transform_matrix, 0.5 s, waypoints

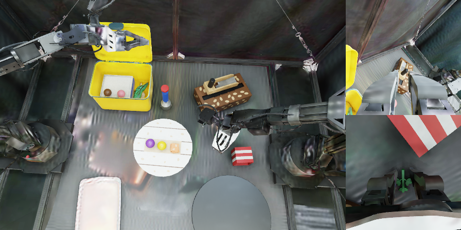R 64 -206 14, 0 0 -100, -83 56 0, 21. L 256 87 330, 39 -84 -37, -62 -54 57, 13. Camera -189 -24 871, 37 2 -93, 6 -100 0
right matrix: -0.559 -0.829 0.001 0.064 -0.829 0.559 0.003 -0.206 -0.003 0.001 -1.000 0.014; gripper: 0.021
left matrix: 0.681 -0.619 0.391 0.256 -0.010 -0.542 -0.841 0.087 0.732 0.569 -0.375 0.330; gripper: 0.013

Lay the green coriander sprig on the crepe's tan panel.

right gripper: 0.022
left matrix: 0.766 -0.562 0.312 0.315 -0.231 -0.694 -0.682 0.124 0.600 0.450 -0.661 0.332; gripper: 0.000
